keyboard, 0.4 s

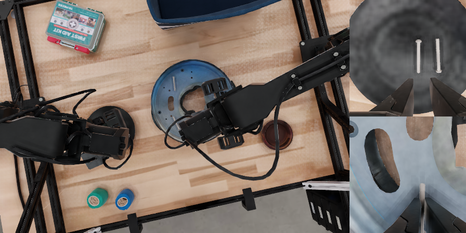R 122 640 33, 0 100 0, -28 0 96, 3. L -207 612 -16, 2 100 0, -92 2 -40, 11. Camera 701, 0 100 4, 100 0 0

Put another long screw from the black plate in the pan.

R> r11 z15 L> f33 x1
